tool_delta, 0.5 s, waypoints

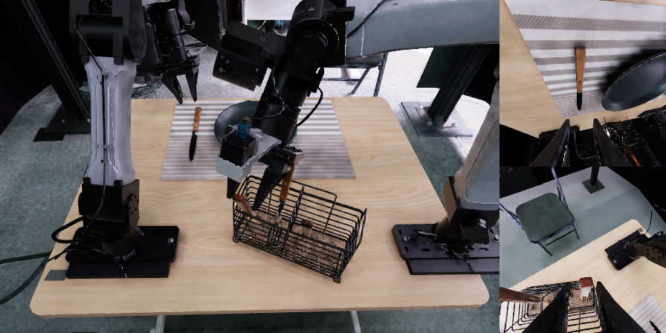R -5 363 266, -35 76 -55, -87 -4 49, 39. L -152 459 638, 19 93 -33, 98 -19 5, 34. Camera 552, 0 75 67, 100 -1 0

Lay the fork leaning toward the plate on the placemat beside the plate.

R495501505498497501501 L492495468503511503499
